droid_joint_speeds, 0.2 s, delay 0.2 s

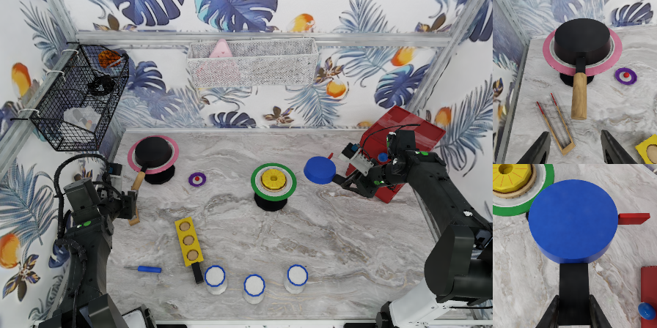R joints -5 94 78 -52 -32 -49, 378 -250 165, 36 49 -79, 78 -63 -3, 28. L joints 26 67 42 -13 24 21, 341 390 171, 83 -6 -56, -10 -99 -5, 52. Camera -116 58 874, 62 -1 -78, -1 -100 1

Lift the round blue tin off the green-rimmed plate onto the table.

[-0.14, -0.03, -0.57, 0.54, 0.01, 0.05, 1.00, 0.00, 0.00, 0.00, 0.00, 0.00, 0.00, 0.44]
